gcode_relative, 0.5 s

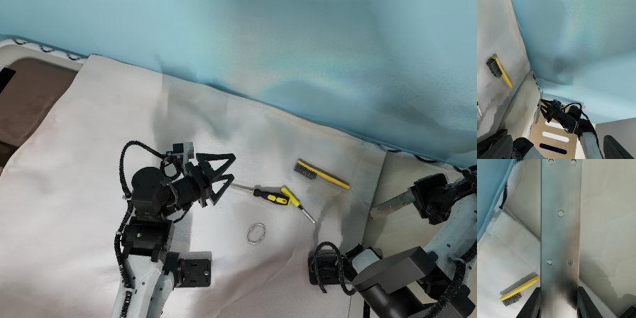R 172 -392 137, 35 -2 -94, -89 -33 -32, 31. L 213 72 247, 50 -85 -16, 21 -6 98, 79. Camera -7 53 867, 36 0 -93, -2 -100 -1

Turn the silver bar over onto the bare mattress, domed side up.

T1 G91 G1 X-32.4 Y-86.5 Z-45.7 A-12.3 B9.5 C-6.4 S0.0
T2 G91 G1 X0.0 Y0.0 Z0.0 A0.0 B0.0 C0.0 S80.3
